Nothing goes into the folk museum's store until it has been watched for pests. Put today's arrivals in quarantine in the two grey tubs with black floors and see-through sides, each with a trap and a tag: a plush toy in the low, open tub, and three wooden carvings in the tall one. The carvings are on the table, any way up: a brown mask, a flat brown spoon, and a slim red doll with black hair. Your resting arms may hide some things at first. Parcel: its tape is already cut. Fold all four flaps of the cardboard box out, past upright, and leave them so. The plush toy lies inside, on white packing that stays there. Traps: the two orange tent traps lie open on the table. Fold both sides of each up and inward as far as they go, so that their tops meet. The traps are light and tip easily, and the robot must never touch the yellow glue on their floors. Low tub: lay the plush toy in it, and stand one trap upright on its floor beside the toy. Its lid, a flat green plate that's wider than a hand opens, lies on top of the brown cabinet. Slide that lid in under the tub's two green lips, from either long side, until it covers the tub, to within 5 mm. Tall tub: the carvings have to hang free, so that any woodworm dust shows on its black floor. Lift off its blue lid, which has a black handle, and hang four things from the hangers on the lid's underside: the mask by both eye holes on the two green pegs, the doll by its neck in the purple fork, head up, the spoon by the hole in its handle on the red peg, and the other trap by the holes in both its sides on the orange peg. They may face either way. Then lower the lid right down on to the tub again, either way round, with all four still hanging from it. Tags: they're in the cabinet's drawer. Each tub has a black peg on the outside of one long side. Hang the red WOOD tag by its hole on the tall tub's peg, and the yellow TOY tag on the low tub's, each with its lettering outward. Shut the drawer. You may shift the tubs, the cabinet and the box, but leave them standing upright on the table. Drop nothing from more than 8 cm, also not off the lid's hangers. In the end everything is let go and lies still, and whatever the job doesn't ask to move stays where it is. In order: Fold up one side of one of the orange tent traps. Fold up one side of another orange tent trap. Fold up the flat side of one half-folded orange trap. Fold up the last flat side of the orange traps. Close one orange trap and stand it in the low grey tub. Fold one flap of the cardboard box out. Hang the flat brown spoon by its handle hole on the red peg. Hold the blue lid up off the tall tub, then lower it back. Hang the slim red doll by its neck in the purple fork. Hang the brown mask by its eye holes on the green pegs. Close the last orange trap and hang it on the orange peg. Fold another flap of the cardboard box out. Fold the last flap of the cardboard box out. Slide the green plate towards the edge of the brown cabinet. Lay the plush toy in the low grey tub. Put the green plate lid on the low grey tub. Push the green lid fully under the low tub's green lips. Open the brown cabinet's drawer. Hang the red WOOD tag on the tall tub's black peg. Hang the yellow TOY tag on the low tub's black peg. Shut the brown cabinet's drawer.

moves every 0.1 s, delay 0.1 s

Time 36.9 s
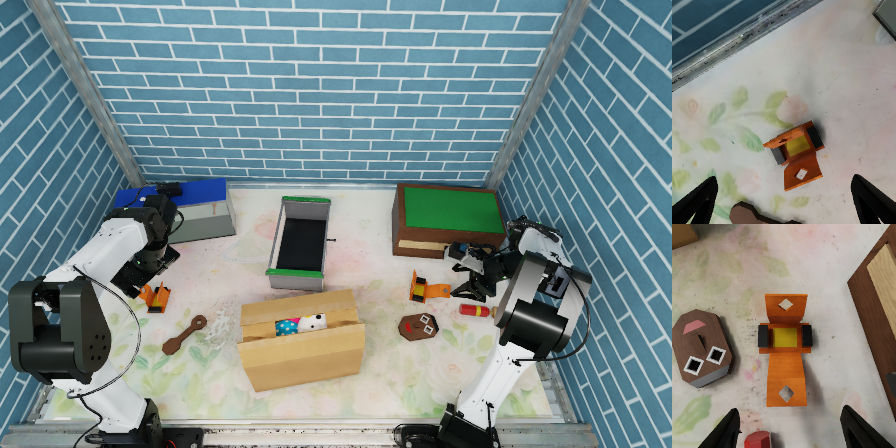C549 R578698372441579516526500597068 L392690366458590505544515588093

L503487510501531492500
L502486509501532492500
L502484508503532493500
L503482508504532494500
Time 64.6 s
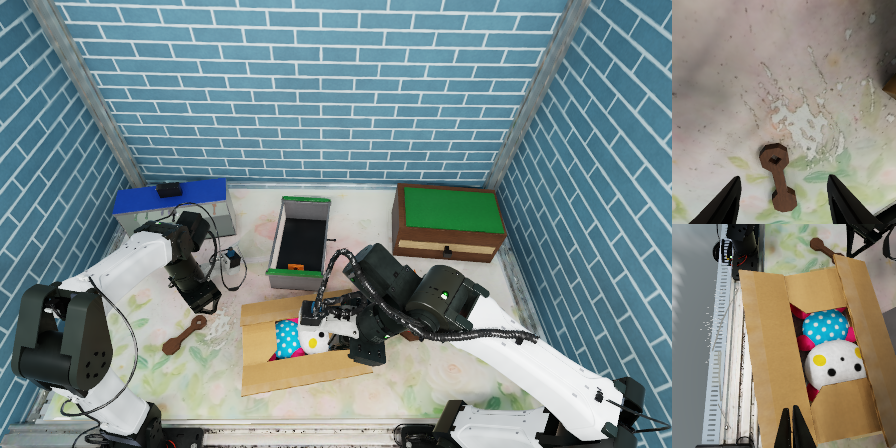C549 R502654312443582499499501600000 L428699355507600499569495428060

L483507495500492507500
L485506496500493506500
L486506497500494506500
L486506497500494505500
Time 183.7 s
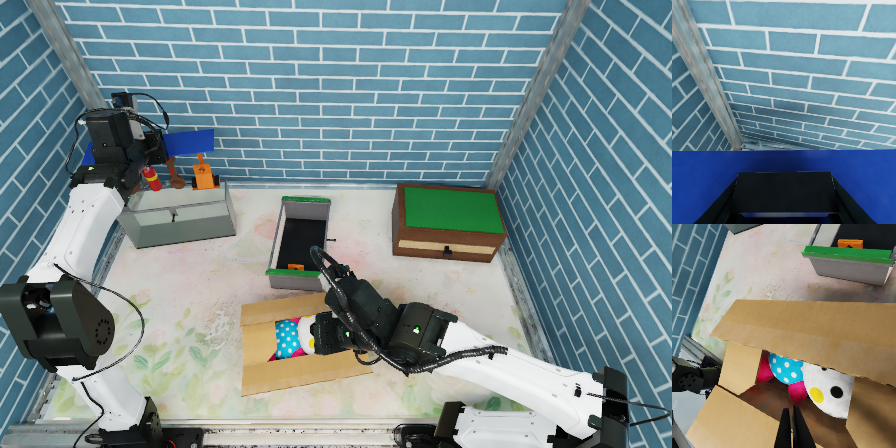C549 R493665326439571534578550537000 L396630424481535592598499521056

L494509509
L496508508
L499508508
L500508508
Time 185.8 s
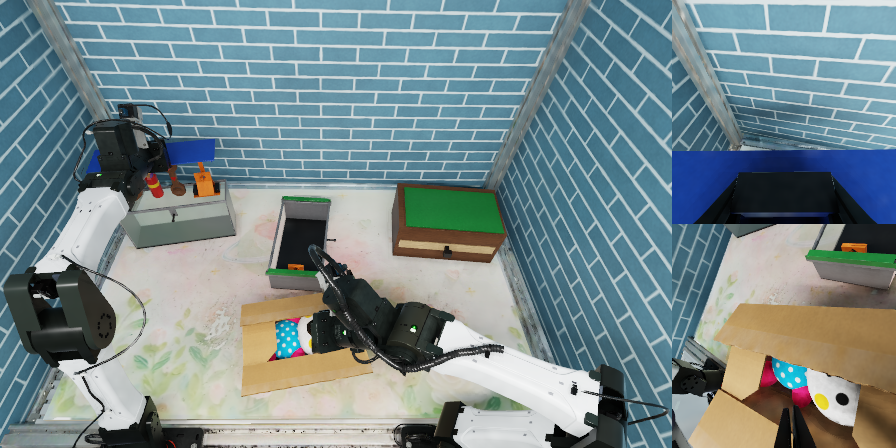C549 R490666328438570534578551537000 L395642427481538590598501520056

R488528507500500499500 L500512499504499501490
R491521505 L500514499507499501490
R495515503 L500517499509499501490
R497511506 L500518499510499502490
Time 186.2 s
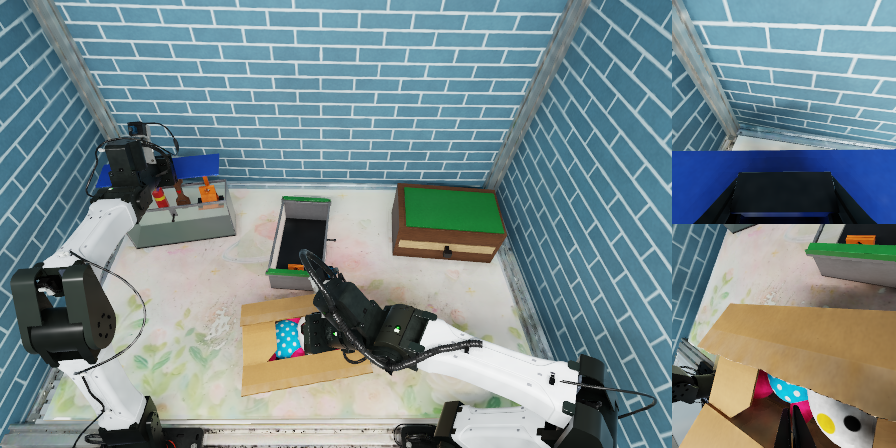C549 R487670329438570534578551537000 L395655427482539590598501520056

R498513509 L499514500512499502490
R499516510 L499510502514499502490
R498518510 L499511504514499503490
R497513508 L499508505512499502490
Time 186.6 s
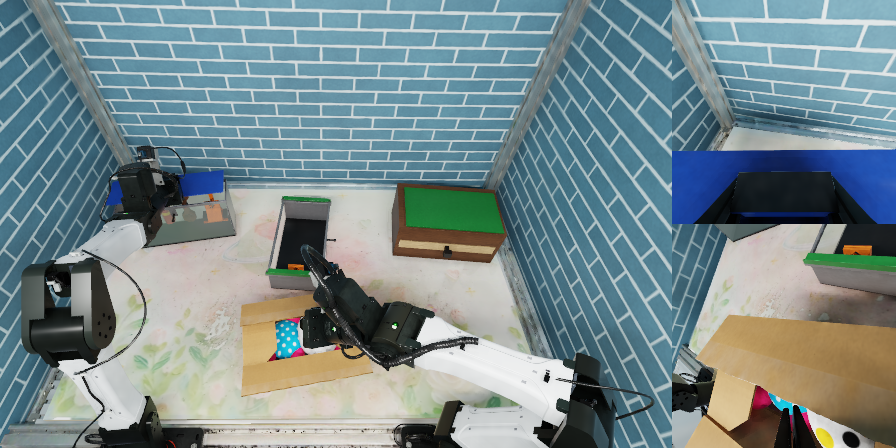C549 R487671333438569536578551536000 L395665425481534592598500520056

R497508508 L499507506509499502490
R497501509 L498506505506499501490
R496494511 L499506504505499501490
R495488513 L499508503503499501490
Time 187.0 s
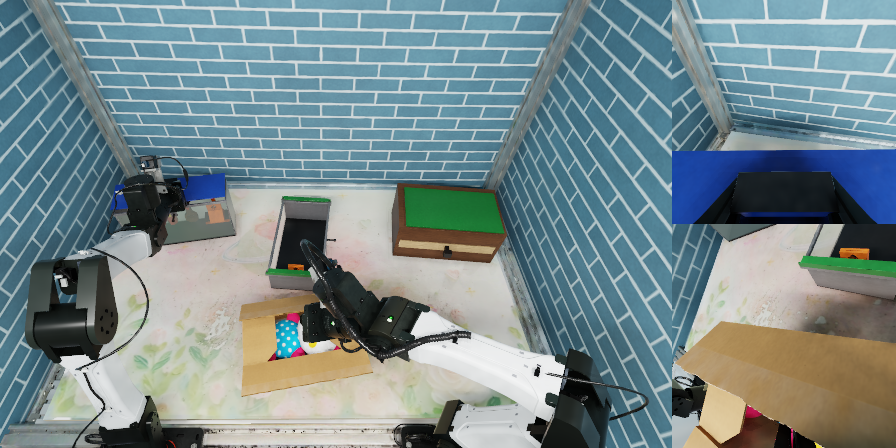C549 R487671335438570536578551536000 L395668426481528594598500520056

R497489513 L499511502
R497491516498498497500 L499510502
R497492519498497497500 L500507501
R497496522498497496500 L500505500
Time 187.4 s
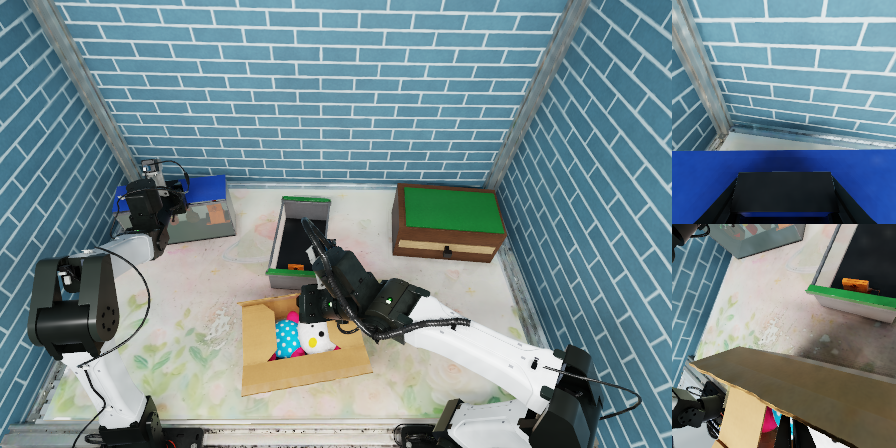C549 R485663343437568538577552536000 L395670427481527595598500520056

R497500521497497496500 L500505498
R497505514497496496500 L500505498
R497510510497496497500 L500504497
R497512508497496497500 L500503497
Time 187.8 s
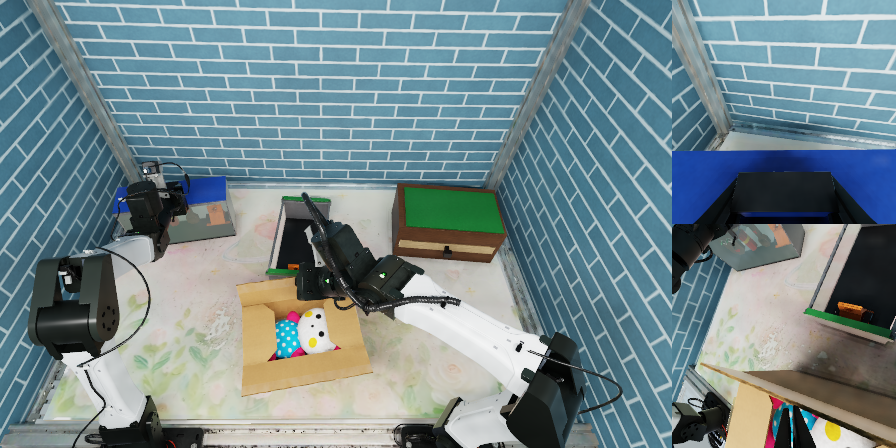C549 R484660350438568538578551536000 L395671426481527595598500520056

R497512508497497497500 L500501497
R496511508498497498500 L500501497
R497510506498497498500 L500502497
R497510505498497498500 L499502496
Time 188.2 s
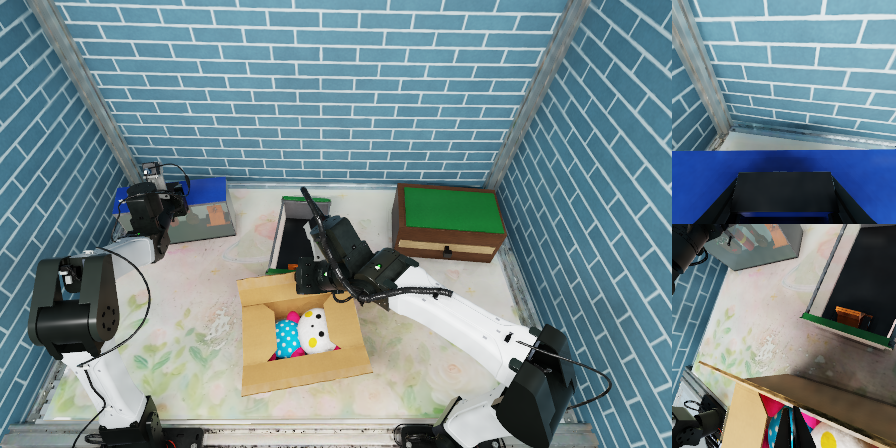C549 R483662353438569537578551535000 L395671426481526595598500520056

R497508504499497499500 L499504497497498499490
R497507501499497499500 L499506498494498499490
R498507499499497499500 L499508498491498498490
R497507499 L498509499489498497490
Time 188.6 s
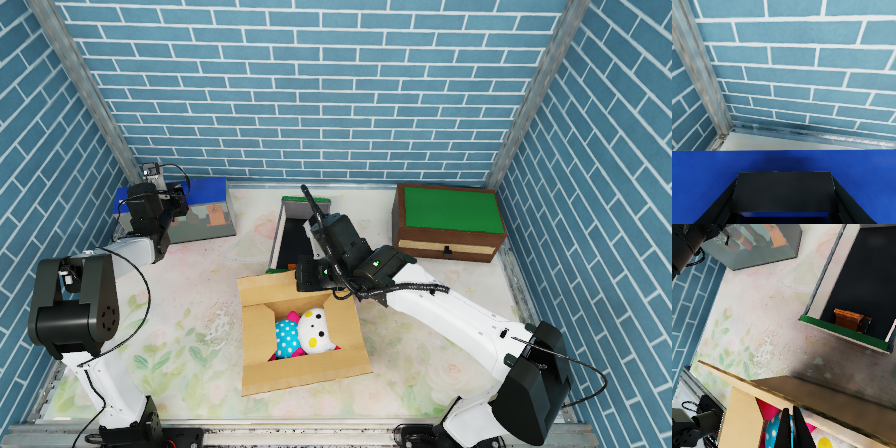C549 R483662354438570537578551536000 L395671426481526595598500520056

R497507499 L498509499490498498490
R497507499 L499508498492499498490
R498506500 L500507498494499498490
R499505500 L500507498494499498490
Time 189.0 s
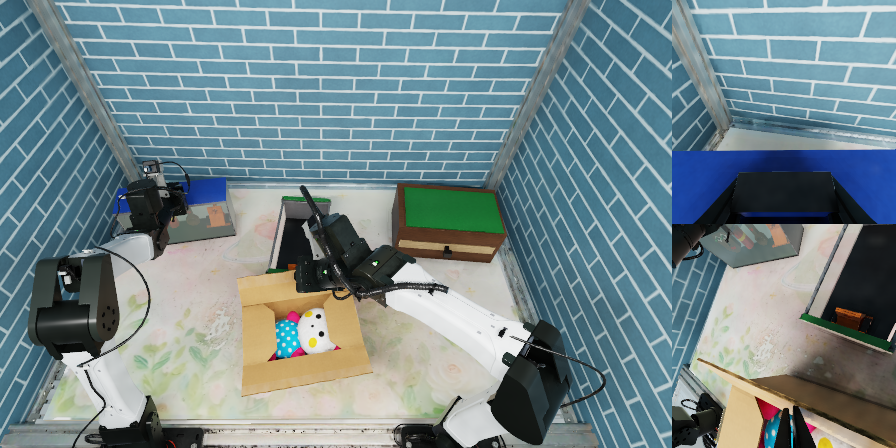C549 R483663354438570535578550537000 L395672426481530594598501520056

R499502500 L501507498494499498490
L500507498494499499490
L500507497495499499490
L500506497496499499490
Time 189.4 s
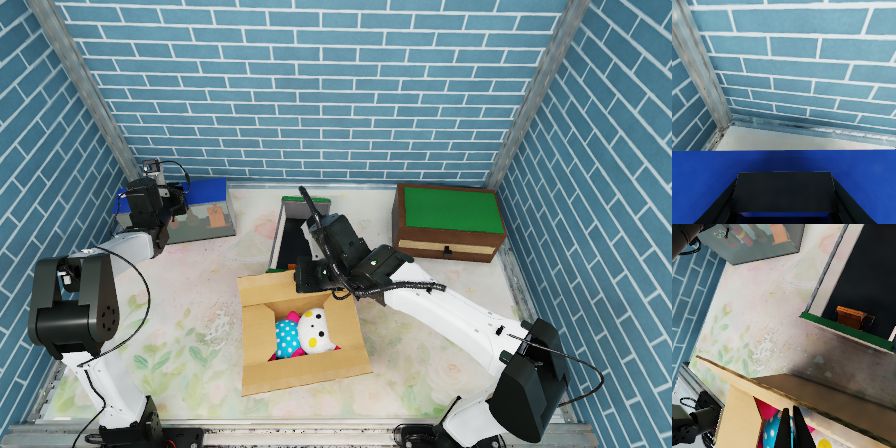C549 R483664354438570534578550537000 L395672426481532593598501520056

L499506497497499499490
L499505497497499499490
L499505497
L500505497
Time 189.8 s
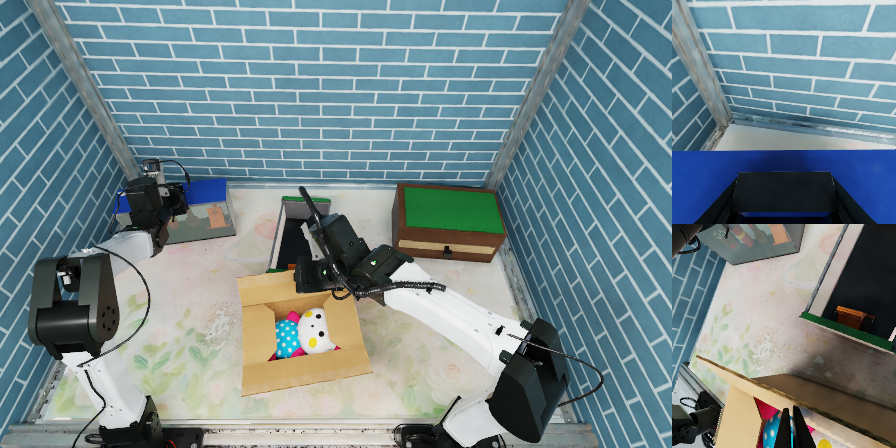C549 R483664354438570535578550537000 L395672426481533593598501520056

L499505497
L499505498
L499504498
L500504499
L500504499
L500504499
L500504499
L500504499
L500504499
L500504499
L500504499
L500504499
L500504499
L500504499499500500529
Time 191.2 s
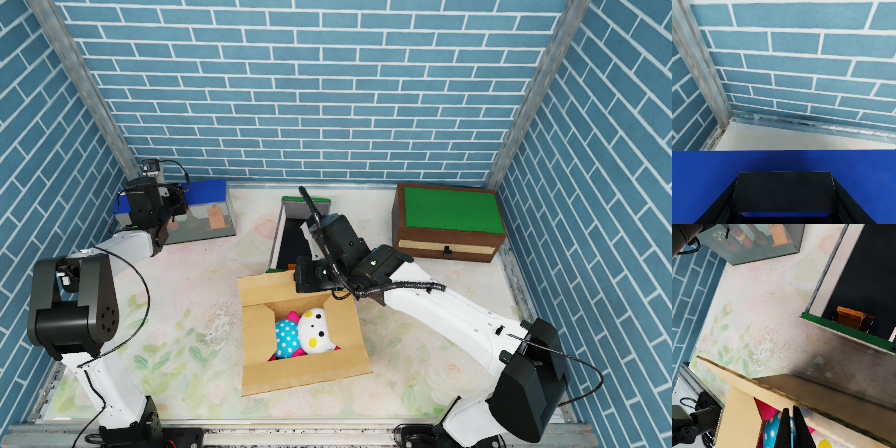C549 R483664354438570535578550537000 L395672426481534592598501520056

L500504499499500500529
L500503500499500500526
L501496502
L501493503503501502500
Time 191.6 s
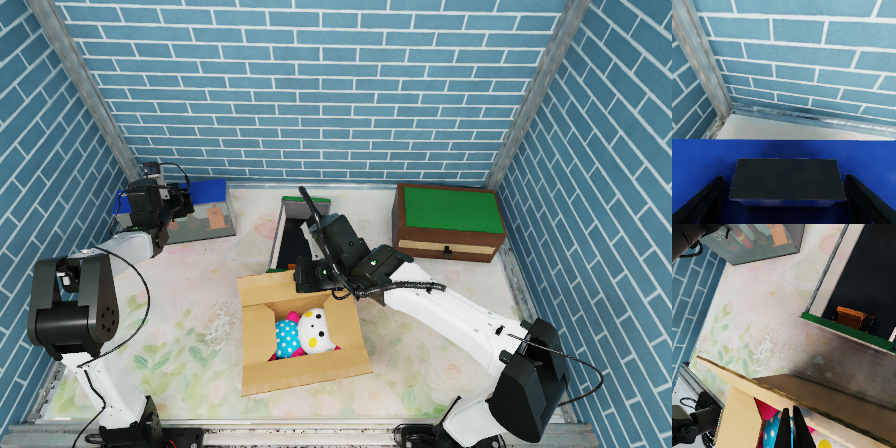C549 R483664354438570535578550537000 L394675425480537591598499521084

L501494503503501502500
L500494503503501502500
L500494503503501502500
L500494503
L501495502
L501497502
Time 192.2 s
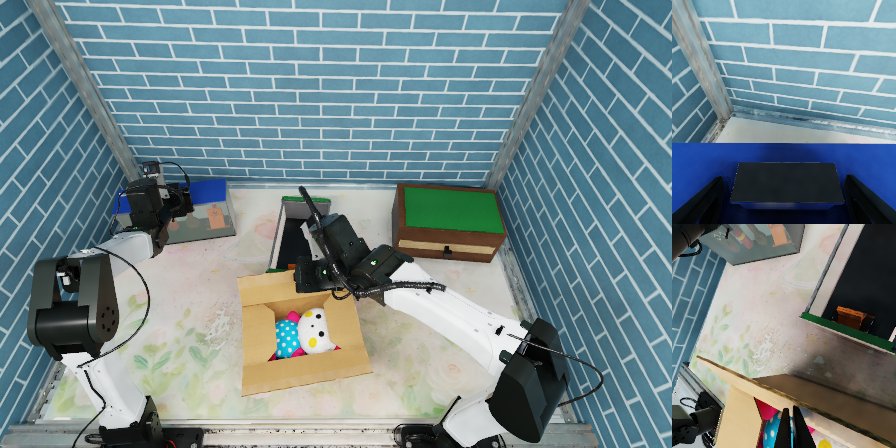C549 R483664354438570535578550537000 L394674425480535592598500521084

hold
hold
hold
hold
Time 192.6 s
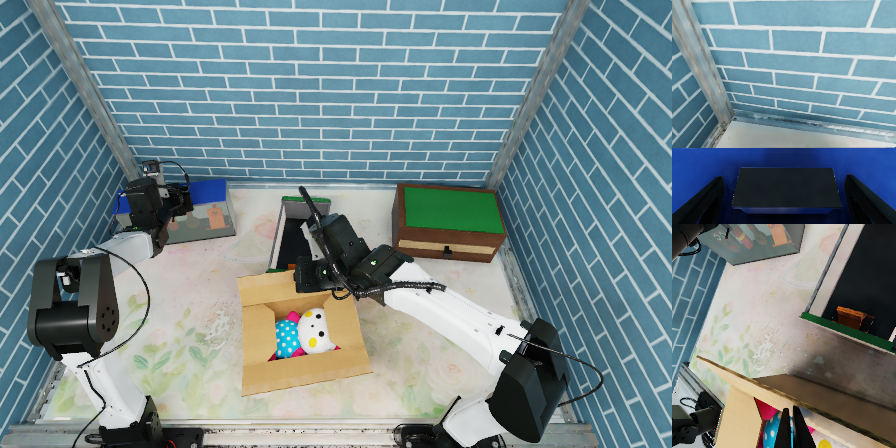C549 R483664354438570535578550537000 L394673426480534592598501521084

hold
R505490490 L502498494
R509480480 L504494488
R510480480 L504493488
R512467478501498500500 L505484483
R513458481502497499500 L507477480
R512461484502497498500 L507481480
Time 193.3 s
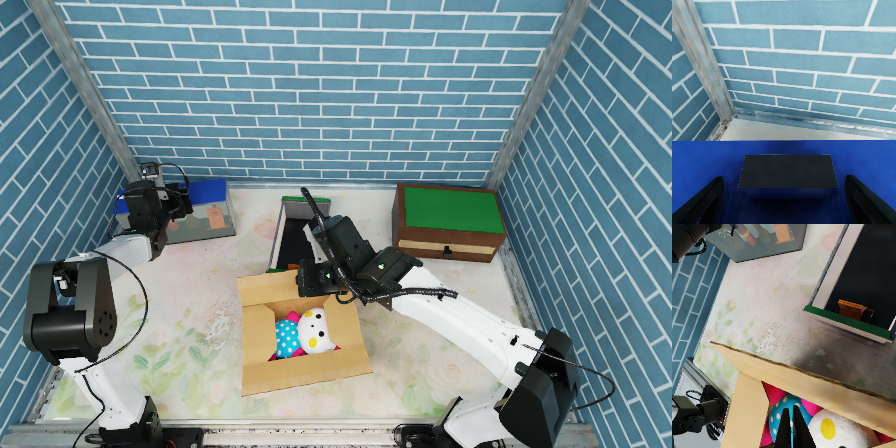C549 R485658350438571534578550538000 L395671422480533592598501521084

R508477485506492497500 L508476477
R505497485508486494500 L508474473
R503506488507486493500 L507481475496499499500
R500512486509483492500 L505489482496499499500
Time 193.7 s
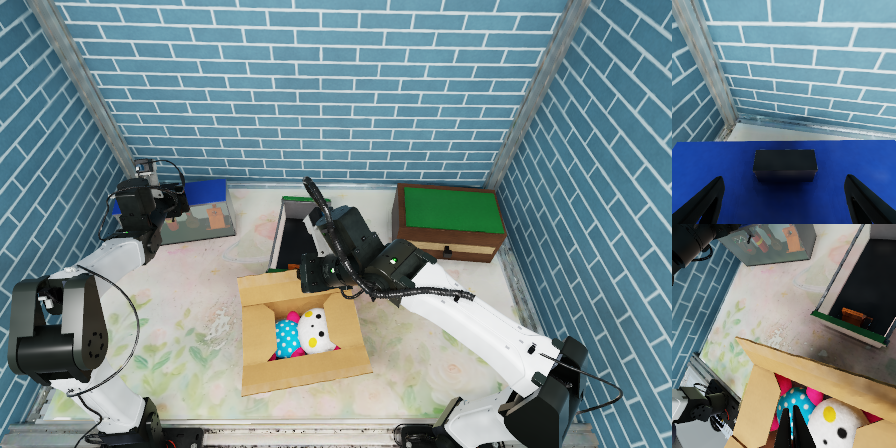C549 R486652348437570534576546546000 L397661416481531593598500520084

R497513484511480493500 L503501490496499499500
R495516484512477493500 L502510494495499499500
R493512486514475494500 L502509496496499499500
R492509488516474496500 L502508496496499499500
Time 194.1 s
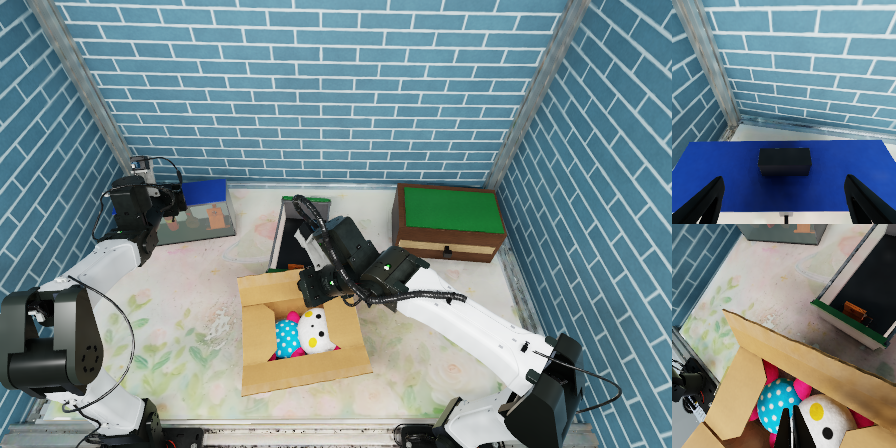C549 R486659345438573530572536559000 L397659414481531593598501520084

R491510489517473496500 L502507496496499499500
R491511486517473497500 L502506496497499499500
R491508484517473498500 L501503497
R491506482517473499500
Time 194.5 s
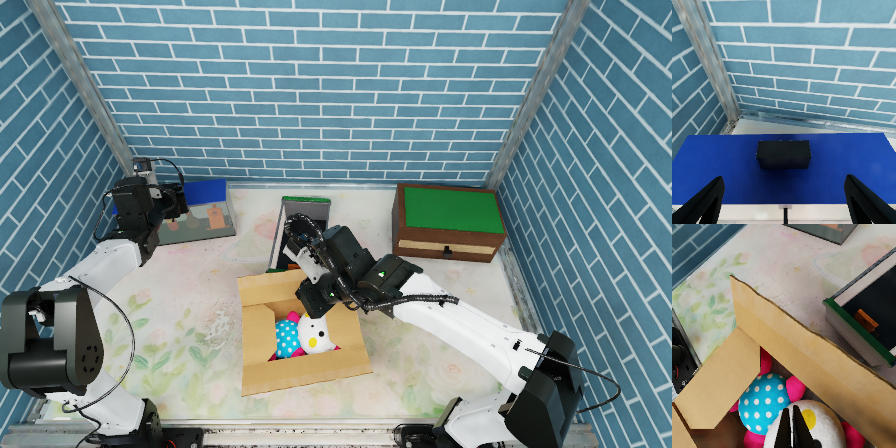C549 R484666343437574525556521580000 L398662413480535592598501521084

R492502482516474500500 L499498499
R493496485513479501500 L500497500
R494495489511483501500 L500496500
R494497492509486502500 L500496500
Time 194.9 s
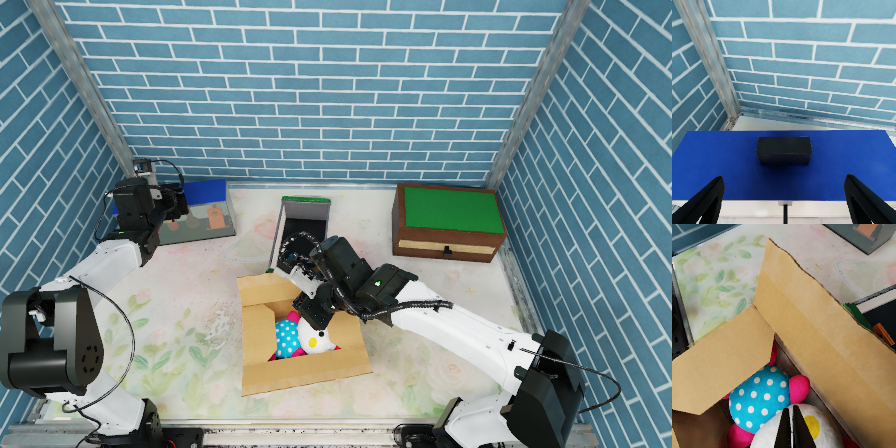C549 R483669340435573521540510591000 L397662413480535591598501521084

R495501493507488501500 L500497500
R496503494506488501500 L500498500
R495502495506489501500
R495504495506489500500
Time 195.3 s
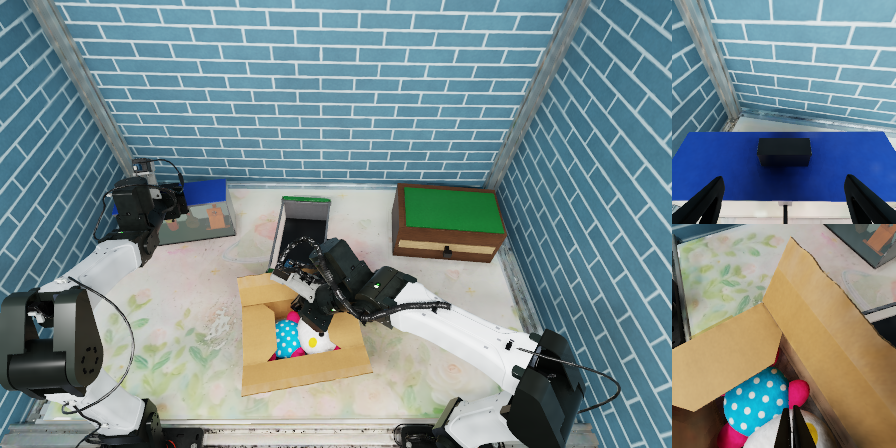C549 R482671339433572520532504595000 L397661413480535592598501521084

R497503496504492500500
R497502496502494500500
R498502495500495501500
R498501495500496501500
